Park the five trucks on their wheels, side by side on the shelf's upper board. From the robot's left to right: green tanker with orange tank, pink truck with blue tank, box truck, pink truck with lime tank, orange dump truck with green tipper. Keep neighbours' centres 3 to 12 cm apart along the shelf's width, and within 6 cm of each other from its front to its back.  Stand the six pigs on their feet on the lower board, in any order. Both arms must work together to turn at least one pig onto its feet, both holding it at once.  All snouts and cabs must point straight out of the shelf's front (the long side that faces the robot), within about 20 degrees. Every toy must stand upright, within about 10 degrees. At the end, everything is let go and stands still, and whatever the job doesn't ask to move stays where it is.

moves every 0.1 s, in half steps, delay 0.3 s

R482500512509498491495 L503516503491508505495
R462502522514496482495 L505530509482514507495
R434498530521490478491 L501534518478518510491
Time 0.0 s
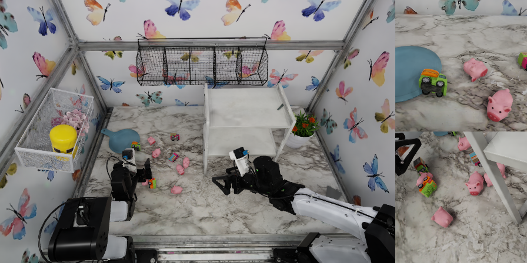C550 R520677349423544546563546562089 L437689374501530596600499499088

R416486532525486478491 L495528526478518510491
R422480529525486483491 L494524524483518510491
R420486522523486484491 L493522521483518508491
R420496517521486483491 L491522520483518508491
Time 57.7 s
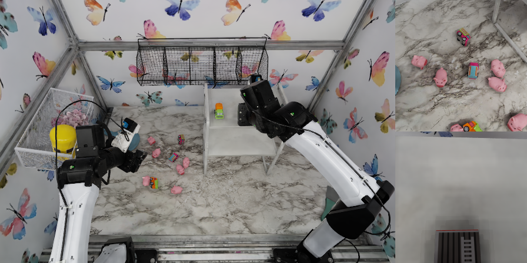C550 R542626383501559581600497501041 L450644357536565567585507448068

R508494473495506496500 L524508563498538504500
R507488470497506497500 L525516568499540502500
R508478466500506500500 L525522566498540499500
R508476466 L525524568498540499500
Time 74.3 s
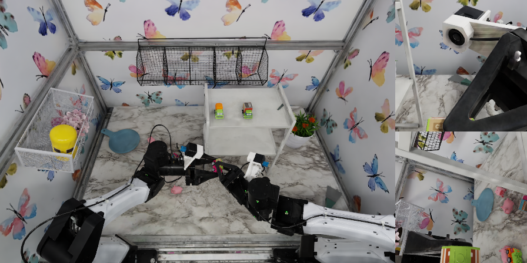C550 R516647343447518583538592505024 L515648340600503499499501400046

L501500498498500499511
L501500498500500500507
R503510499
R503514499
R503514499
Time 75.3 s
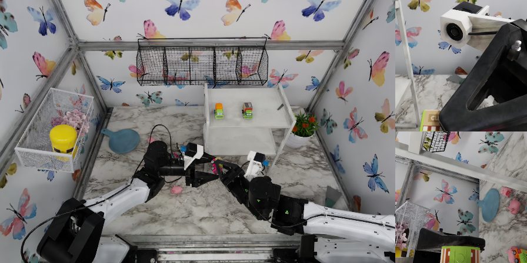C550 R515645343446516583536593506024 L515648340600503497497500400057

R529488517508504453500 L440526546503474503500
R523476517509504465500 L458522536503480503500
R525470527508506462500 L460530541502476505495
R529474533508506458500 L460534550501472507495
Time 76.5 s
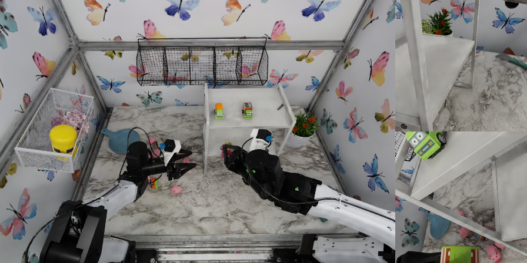C550 R523637353462533586573568506024 L496660357596510527527498404046

R542484528497500453500 L446548548501466513500
R538490523497500457500 L450542543501470512500
R542484523496500459500 L444548543499468513500
R546482525494500456500 L440554541499468513500
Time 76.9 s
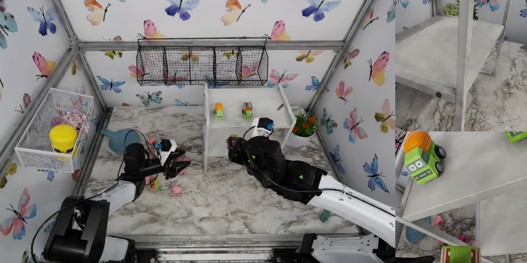C550 R528633357470539587584553505024 L489668363591515539540496409046

R540482524495500463500 L448546534500472511500
R543478521495498463500 L442546531499472513500
R551482518492498459500 L438546531500470515500
R543484517494498464500 L444538528501474513500
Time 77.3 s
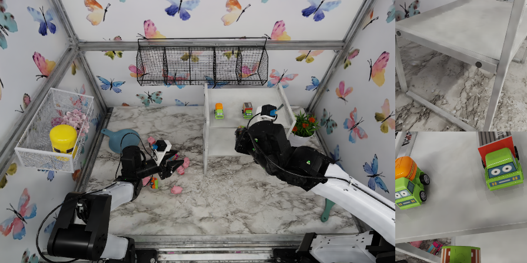C550 R534627362479545587592539502024 L482675368583521551553495415046

R544484513492498464500 L444546523498474514500
R544492509489498465500 L445544521499474513500
R545490511489498465500 L441544520498474514500
R534496507492498473500 L456532515500480511500
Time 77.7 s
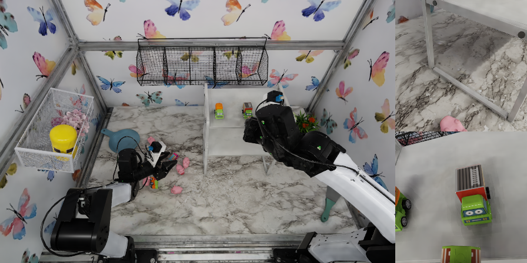C550 R541622366486548587597525501024 L474682371575527560563496423046

R530500502492498474500 L461522513502484510500
R525502502492498479500 L465522511500486509500
R526496505493500482500 L464524508500486509500
R524496506494500484500 L466522507500486509500
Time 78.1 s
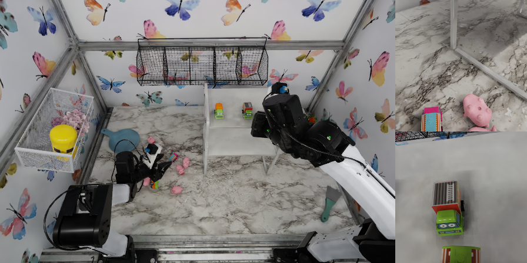C550 R547619367492552585599513501024 L468688373568532566570496429046

R520498504496498485500 L472520505500488509500
R517500505496498485500 L473516508501488507500
R515500505495498487500 L473516508501490507500
R515496505497500488500 L471516507499490506500
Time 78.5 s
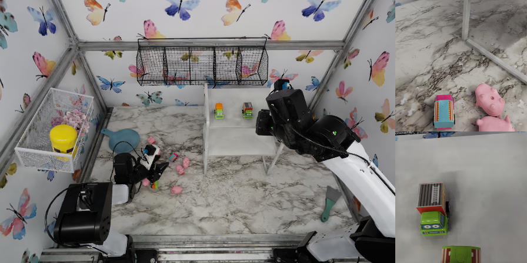C550 R551617367496554584600507500024 L464691374564535569574497433046

R513498506498500490500 L474514504499490506500
R509502504498500490500 L481510503502492505500
R506504505499500493500 L486510502500494504500
R504502506 L488506503502496505500
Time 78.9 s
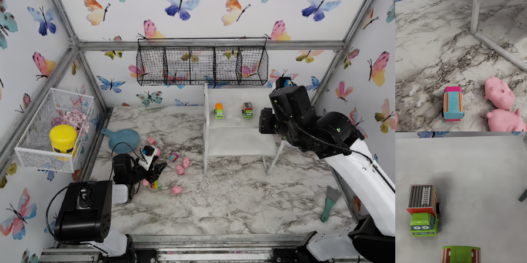C550 R553616367498556583600502501024 L461692375560537571577498436046

R504502506 L488504503502496505500
R502502505 L488504503503496503500
R502502505 L488504503503496503500
L489502504
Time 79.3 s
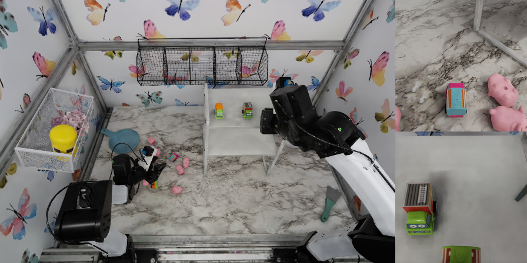C550 R554616367499556583600501501024 L461693374560537571577498436046

L495502502
hold
hold
hold
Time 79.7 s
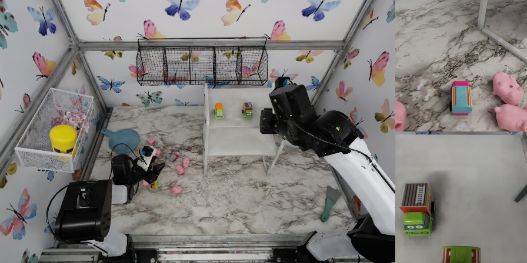C550 R554617368499557582600499501024 L460693375558538572578499437046

hold
hold
R492496523504498502500 L501500518506494501500
R482496545506494505500 L502500540513488499500
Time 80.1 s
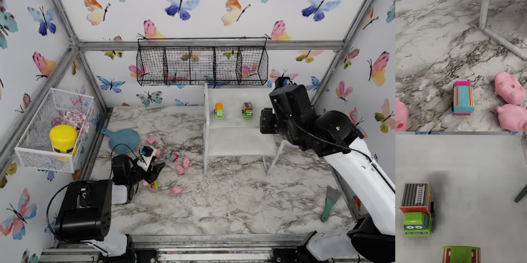C550 R554617368499557582600499501024 L460693375558537572578500437046

R484506565506494505500 L514526543510488498500
R485516574505494504500 L527540543503490497500
R485514554503494503500 L525522533504494495500
R484524545501494503500 L526512536504494495500
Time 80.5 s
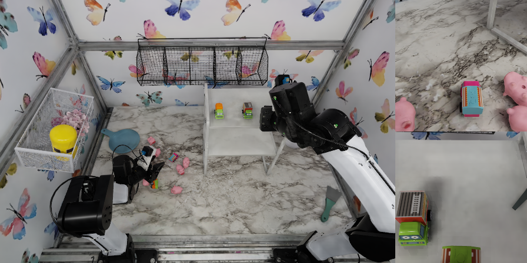C550 R554617372500556583600499500024 L459696377555537575580502440046

R485528539499494502500 L524502539506496496500
R492528534 L525504537504498495500
R491534529 L527506534
R488534521497496501500 L523500532
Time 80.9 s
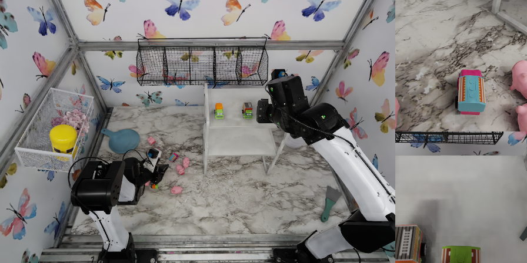C550 R554619380500555584600499500024 L463705380553539575581500442046

R486532516 L524498530
R488526512 L523496528
R489524510497496501500 L519496526502500496500
R492522508 L520496524
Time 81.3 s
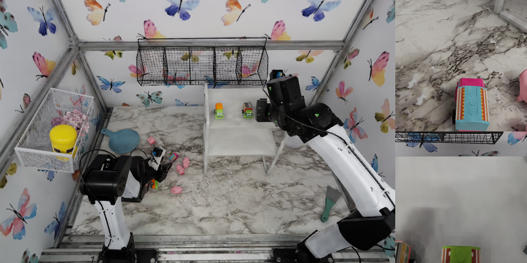C550 R555622384501555583600499499024 L466708384553539575582500442046

R491518505 L517494521
R491518505 L519500517
R490518502497496503500 L519502517
R490514502 L518500514
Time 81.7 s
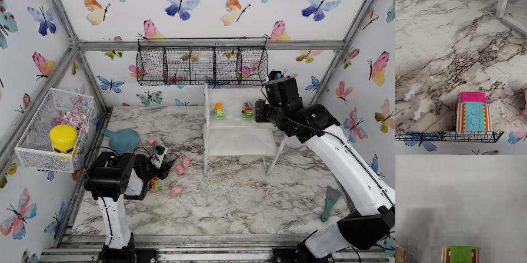C550 R555624385502555583600498499024 L468708387553538575582500442046

R490514502 L514496513
R490514502 L511494509
R493512501 L509494509
R495508502 L509494509
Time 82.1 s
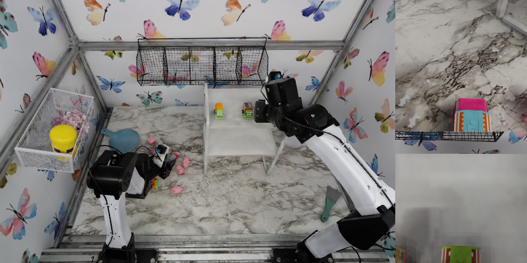C550 R555625385501555583600498500024 L469710388553539575582500442046

R497504501 L510494507
L508494506
L505498502
hold
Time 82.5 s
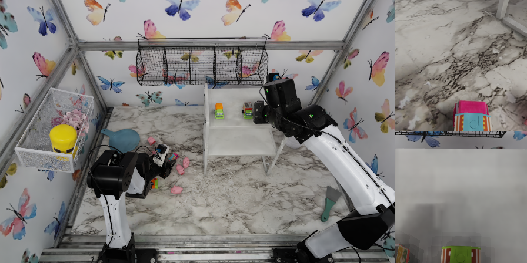C550 R554626386499556583600499501024 L469709389553538575582500442046

hold
R500498500500500500516 L500500500500502500495
R500500500498500499516 L500500500500502500495
R500500500500500500510 L500500500500502500491
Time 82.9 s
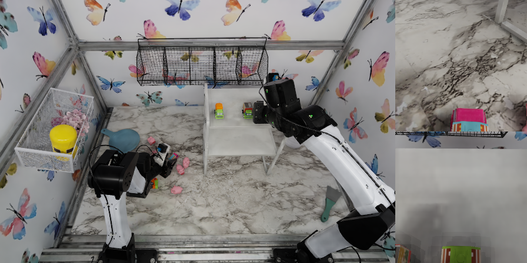C550 R554626386499556583600499501024 L470709389554538575582499442046

L501500498500502500491
L501500498500502500491
L501502498500502500491
L501502498500502500491
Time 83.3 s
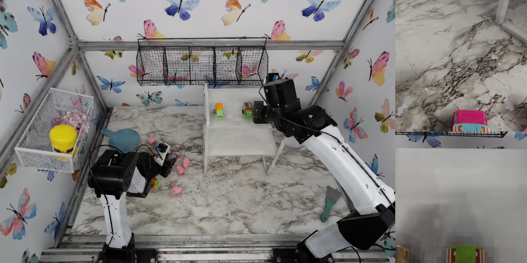C550 R554626386499556583600499501039 L470709389554538575582499442037

L501502498500502500491
L501500498500502500491
L503500499500502500491
L503500499500502500495
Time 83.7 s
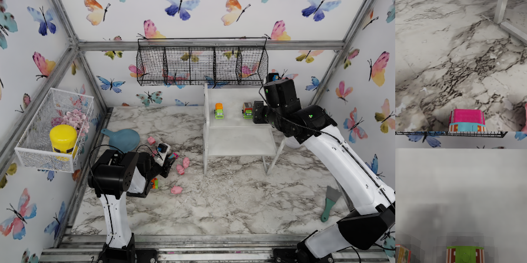C550 R554626386499556583600499501039 L470709389554538575581498442025

L502500501500500500495
R506496492495502496500 L504504486489506506495
R509494484490502493500 L510508472478512510506
R505470483494500495500 L519492462476520514500
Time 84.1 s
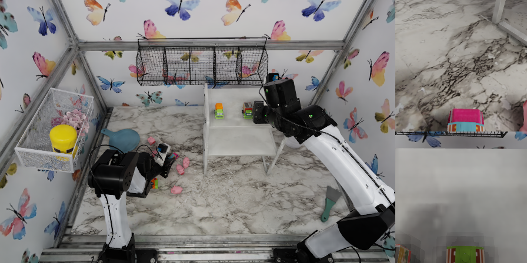C550 R554626386499556583600499501039 L471709389555538574581498441023

R500450480498498499500 L527476453478528514500
R490456467500490500500 L537462451483536514500
R481472454497482501500 L543454447487542514500
R469498438494470499500 L546456437485546513500
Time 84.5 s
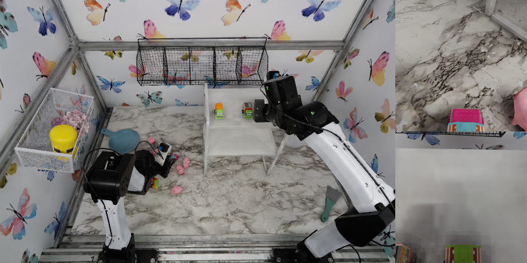C550 R554624385500558582600499501039 L472708387557545569578498437023

R466502424494460499500 L546460426485550513500
R469510416495452498506 L544456417484550511500
R469518416497448497506 L540450410486548507500
R471518437497458497500 L529462425489538506500
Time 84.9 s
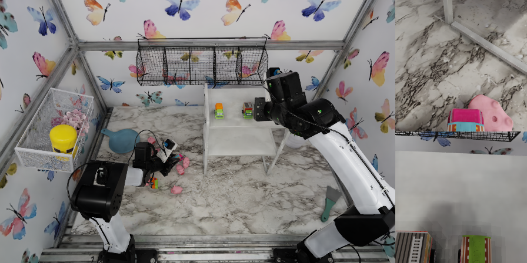C550 R551620381493559581600500509039 L478699382566551556565500424023

R468522444499458497500 L527458424490536502500
R464520447500456500500 L525452424493536501500
R470522449502458501500 L523448429494532499500
R468518444504456502500 L527434429499534497500
